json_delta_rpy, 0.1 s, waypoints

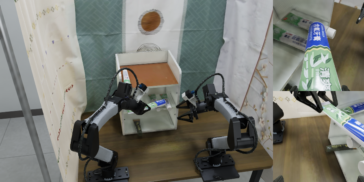R 164 -114 226, 20 93 -32, 98 -21 3, 87. L 215 50 244, 41 -76 -51, -87 -49 5, 49. Camera -862 248 1061, 83 -12 -55, -15 -99 -1

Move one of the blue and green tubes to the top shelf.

{"right": {"position": {"x": -8.3, "y": 14.1, "z": -7.2}, "rotation": {"roll": 1.6, "pitch": 1.4, "yaw": 4.0}, "grip": 0.94}, "left": {"position": {"x": -46.8, "y": 23.7, "z": 25.6}, "rotation": {"roll": -4.1, "pitch": -4.9, "yaw": -15.8}, "grip": 0.08}}
